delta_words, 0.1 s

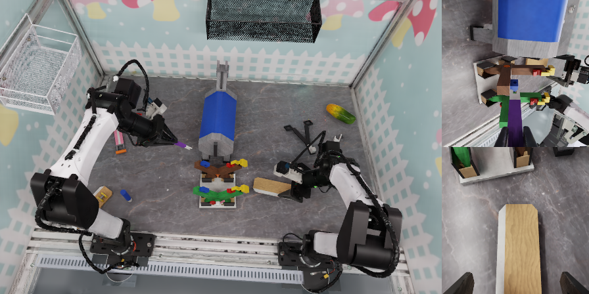R 224 865 346, -63 77 14, 22 0 97, 77. L -139 713 424, 70 71 0, 71 -70 0, 12. Camera 944, 1 87 49, 100 -1 0

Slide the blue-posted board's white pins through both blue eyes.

R left 3 down 4 away 2 tipaway 0 open 1 L close 12
